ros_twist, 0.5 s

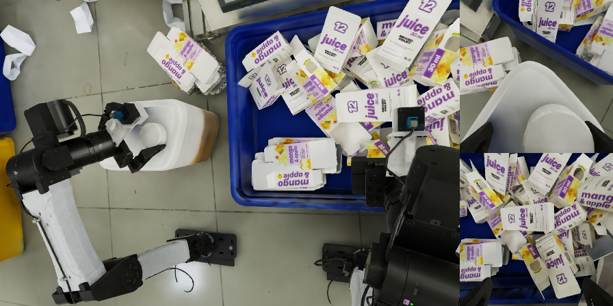R 276 -266 297, 47 0 -88, 1 -100 1, 95. L 333 221 271, 30 -42 -86, -83 -55 -2, 94. Camera 301 -201 854, -3 37 -93, -1 -93 -37

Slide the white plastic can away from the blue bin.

right_twist: {linear: {x: 0.034, y: 0.157, z: -0.042}, angular: {x: 0.32, y: -0.23, z: 0.65}}
right_gripper: {position: 0.095}
left_twist: {linear: {x: -0.108, y: 0.078, z: 0.100}, angular: {x: -0.22, y: -0.30, z: 0.58}}
left_gripper: {position: 0.094}
